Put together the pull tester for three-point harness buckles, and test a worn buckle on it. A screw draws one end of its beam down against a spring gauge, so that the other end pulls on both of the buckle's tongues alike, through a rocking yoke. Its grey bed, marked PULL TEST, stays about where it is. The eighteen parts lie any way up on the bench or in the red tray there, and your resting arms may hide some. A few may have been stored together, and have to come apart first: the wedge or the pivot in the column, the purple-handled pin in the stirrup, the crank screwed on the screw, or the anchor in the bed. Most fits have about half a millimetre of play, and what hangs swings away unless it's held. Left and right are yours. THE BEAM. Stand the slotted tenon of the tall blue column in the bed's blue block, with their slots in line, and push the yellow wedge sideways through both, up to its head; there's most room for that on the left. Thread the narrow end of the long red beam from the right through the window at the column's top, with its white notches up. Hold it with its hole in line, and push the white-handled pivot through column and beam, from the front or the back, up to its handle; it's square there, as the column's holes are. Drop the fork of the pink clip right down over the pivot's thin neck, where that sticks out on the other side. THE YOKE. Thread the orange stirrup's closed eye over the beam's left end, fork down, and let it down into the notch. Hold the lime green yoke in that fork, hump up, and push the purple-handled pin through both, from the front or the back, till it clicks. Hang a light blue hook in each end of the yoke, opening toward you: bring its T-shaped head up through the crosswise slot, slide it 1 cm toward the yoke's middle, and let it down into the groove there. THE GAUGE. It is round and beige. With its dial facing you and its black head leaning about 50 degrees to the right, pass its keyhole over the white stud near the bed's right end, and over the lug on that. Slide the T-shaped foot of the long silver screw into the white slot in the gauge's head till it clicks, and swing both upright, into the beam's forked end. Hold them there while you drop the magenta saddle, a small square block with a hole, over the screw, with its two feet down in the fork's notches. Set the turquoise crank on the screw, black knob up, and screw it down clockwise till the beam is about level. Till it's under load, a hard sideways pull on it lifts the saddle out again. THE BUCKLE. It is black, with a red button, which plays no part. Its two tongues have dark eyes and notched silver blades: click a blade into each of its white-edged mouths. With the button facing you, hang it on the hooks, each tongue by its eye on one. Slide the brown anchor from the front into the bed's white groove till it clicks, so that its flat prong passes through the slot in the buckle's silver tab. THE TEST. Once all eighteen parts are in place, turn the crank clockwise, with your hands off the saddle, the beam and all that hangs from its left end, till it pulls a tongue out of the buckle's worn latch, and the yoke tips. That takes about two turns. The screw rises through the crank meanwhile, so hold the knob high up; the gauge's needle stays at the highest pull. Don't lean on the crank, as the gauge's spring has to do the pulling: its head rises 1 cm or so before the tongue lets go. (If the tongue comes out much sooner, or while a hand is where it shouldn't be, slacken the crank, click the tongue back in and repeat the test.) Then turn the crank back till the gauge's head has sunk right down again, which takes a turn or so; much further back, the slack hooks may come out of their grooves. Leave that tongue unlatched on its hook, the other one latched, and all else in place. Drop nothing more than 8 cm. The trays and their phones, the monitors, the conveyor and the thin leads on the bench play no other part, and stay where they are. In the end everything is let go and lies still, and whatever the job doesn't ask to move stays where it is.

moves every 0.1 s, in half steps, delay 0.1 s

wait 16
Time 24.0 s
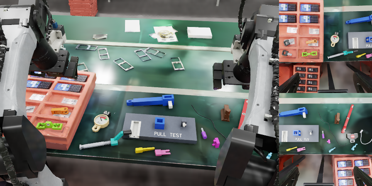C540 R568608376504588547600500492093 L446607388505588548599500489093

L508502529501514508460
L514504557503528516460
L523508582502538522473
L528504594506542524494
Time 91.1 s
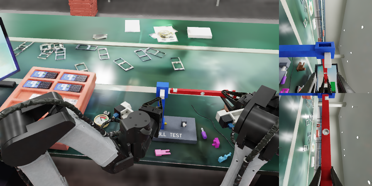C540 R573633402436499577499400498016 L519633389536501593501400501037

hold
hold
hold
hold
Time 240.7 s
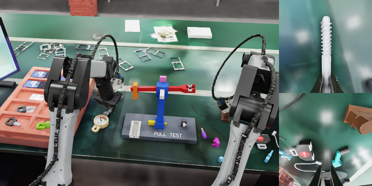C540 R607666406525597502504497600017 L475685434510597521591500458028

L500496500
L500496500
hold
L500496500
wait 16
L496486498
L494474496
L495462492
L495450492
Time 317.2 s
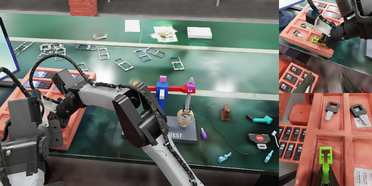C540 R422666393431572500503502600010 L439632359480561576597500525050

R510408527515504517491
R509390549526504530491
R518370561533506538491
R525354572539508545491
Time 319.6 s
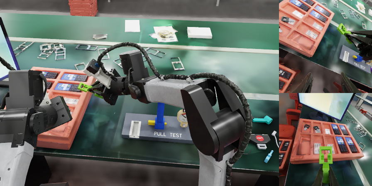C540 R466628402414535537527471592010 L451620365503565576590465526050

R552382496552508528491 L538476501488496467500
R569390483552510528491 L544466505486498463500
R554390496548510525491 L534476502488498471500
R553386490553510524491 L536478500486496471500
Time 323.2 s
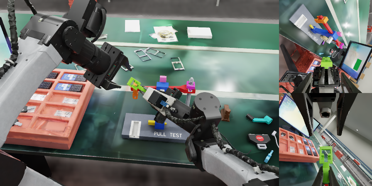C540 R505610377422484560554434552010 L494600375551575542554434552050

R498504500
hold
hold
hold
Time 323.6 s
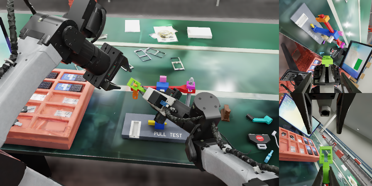C540 R505610377422485560553434553010 L494600375551575541554435553050

L507504511
L513508519504498498500
L515516519502498500500
L517524517500500502500
L511526515
L505522514
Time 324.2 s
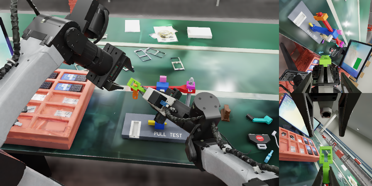C540 R505610377422485560553434553010 L496601375552575540554434552050

L507520520502496502500
L508520525
L508520525504496500500
L508520525
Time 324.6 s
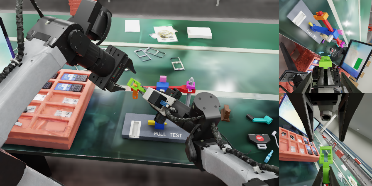C540 R505610377422485560553434553010 L497603376553575541554434552050

L508524523
L507520520
L507522517
L505522514500498504500
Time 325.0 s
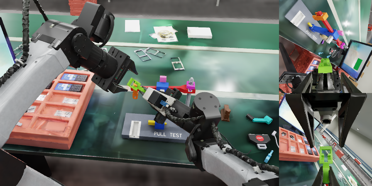C540 R505610377422485560553434553010 L499604377553574541553433552050

L505522514
L501518514
L501516512
L499514512
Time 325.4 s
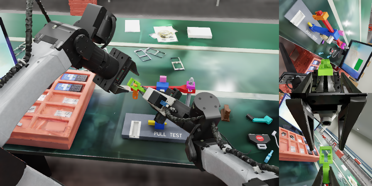C540 R505610377422485560553434553010 L499605378553575540554434552050

L499514512
L499514512
L499514510
L499510508
L500504506
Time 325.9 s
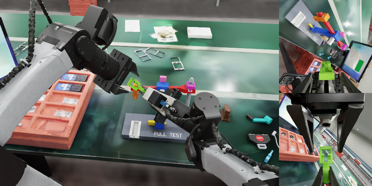C540 R505610377422485560553434553010 L499607379551575541554435553050

hold
hold
hold
hold
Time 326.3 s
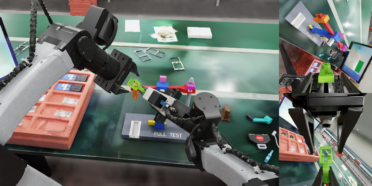C540 R505610377422485560553434553010 L499607379551575541554434553050

L500500498500500500460
L500500498500500500460
L500500498500500500468
L500500498500500500477
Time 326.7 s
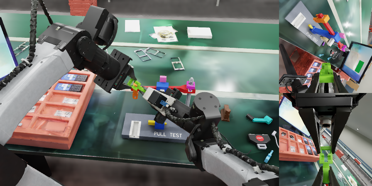C540 R505610377422485560554434553010 L499607379551575541554434553024

L500500498500500500477
L500500498500500500477
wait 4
R500500500502500500515
R500500500502500500515
R500500500502500500513
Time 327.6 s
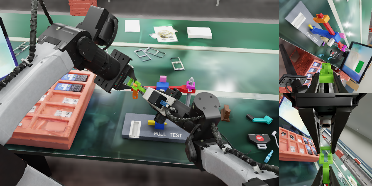C540 R505610377422484560554434553023 L499608379551576541554435553024

L498494502
L498494502
L498494502
R500504500 L500494500
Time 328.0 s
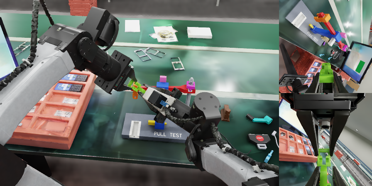C540 R505610377422484560554434552024 L499608379551576541555435553024

L500494500
R500504500 L500494500
L500494500
R500504498 L500494500
L500494500
L500494500
L500496500
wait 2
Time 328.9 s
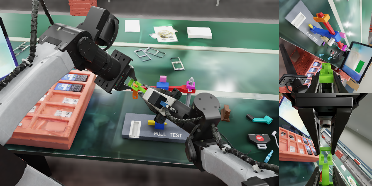C540 R505610377422484560554434552024 L499607379551576541554435553024

hold
R511502493 L499498522499488490490
R519504485 L499498544496476478490
R522510473496496500500 L492524554488470475490
R518516467492490499500 L492556554477472478490
R508522470488486499500 L495560540477480484490
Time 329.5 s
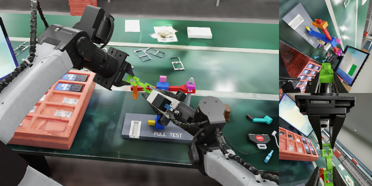C540 R509610373422483560553432551024 L496610386551573545539433563024

R511518481490492499500 L498572530473486488490
R519512489492498499500 L497584522469490490490
R524506494496504502500 L493596518464492492490
R524528496486506501514 L493604512459494491490
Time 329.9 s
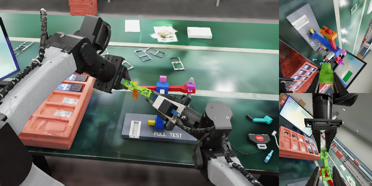C540 R512611371422483560553432551024 L494619389551576540532440573024

R518552497474504500514 L494606506457496491490
R514558499470502498508 L498592502460498491490
R528564504464510502500 L498592496457500487490
R540568509460518505500 L501594492453500485490
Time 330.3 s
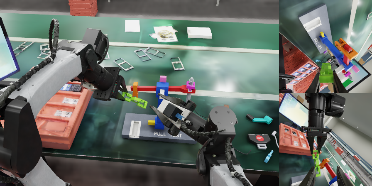C540 R516617371425490565556438555037 L492633391553581526527455585024

R551576514455526511500 L501596490447502478490
R553574520453530513500 L505594488444502474490
R554572526453532517500 L511578493446504468490
R556574530453534517500 L515564493446504464490
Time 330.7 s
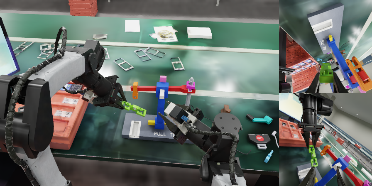C540 R522624372433497574564448556037 L491644394560580511522471593024

R558574528455536519500 L518544503451504459490
R556570526455536519500 L521524515455502453490
R557568524457536519500 L518508533461500449490
R557566524457536517500 L517504543465498448490
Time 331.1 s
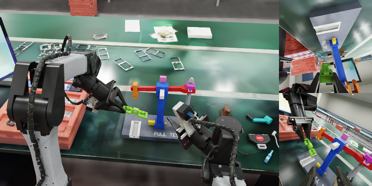C540 R531634376448509585578466552037 L492651401575566497516487598024

R557570522457538517500 L507518547467496456490
R557570520457538517500 L499532546470494466490
R543550513469528512500 L499528522474496476490
R545548511469530512500 L502516498479498485490
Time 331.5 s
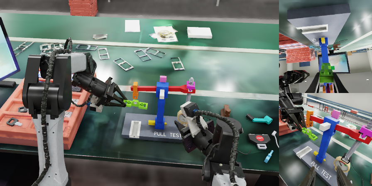C540 R538644378461523589588481544037 L491656411583556495511493599024

R547546511467530512500 L507502482483500487490
R553552514463534512500 L507498480485500489490
R557552516461538511500 L507500480485500491490
R559544516463538510500 L505500480485500491490
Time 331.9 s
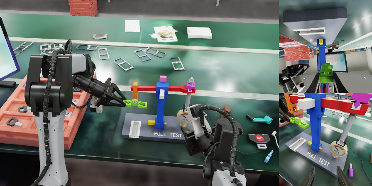C540 R545654379473538588594493532037 L492655411584554494511494599024

R561538516465538508500 L505502482486500493490
R563536516466538504500 L503506486490500495490
R561538516464536502500 L501508490492500497490
R561538520462534499500 L500510494
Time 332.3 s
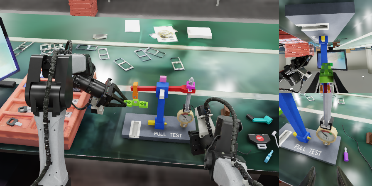C540 R552661381485554583598500518037 L492654409585551492511497599024

R563540520462532497500 L498510494
R560534526464526494500 L498506496
R552530528466520494500 L498504498
R542524527472514494500
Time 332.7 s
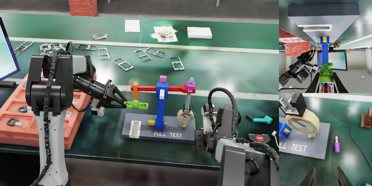C540 R560669385496571570600501505037 L492655409586551491511499599024

R532520524478510495500
R525518520484506497500
R517516517486504499500
R515510517490502499500
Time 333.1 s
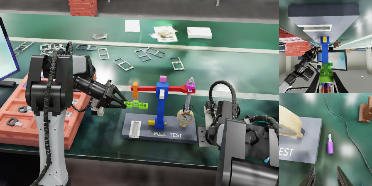C540 R563673387499577564600500502037 L492655409586551491511499599024

R513506517492502499500
R513506517494502500500
R513508519492502499500
R511506517494502500500
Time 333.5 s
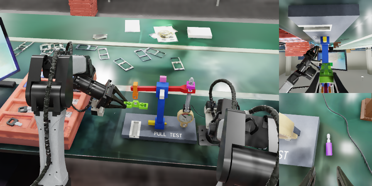C540 R564675389499580560600501501037 L492655409586551491511499599024

R509502515
R507498511
R507496509
R507496509
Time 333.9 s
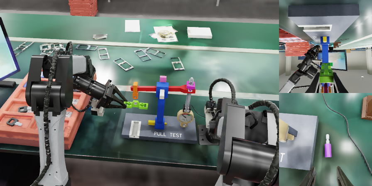C540 R564675389499580560600501501037 L492655409586551491511499599024

R507494509
R505494508
R505496508
R504498504
hold
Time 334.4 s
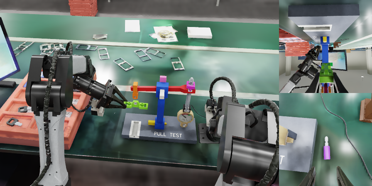C540 R565675391499580560600501501037 L492655409586551491511499599024

hold
hold
hold
hold
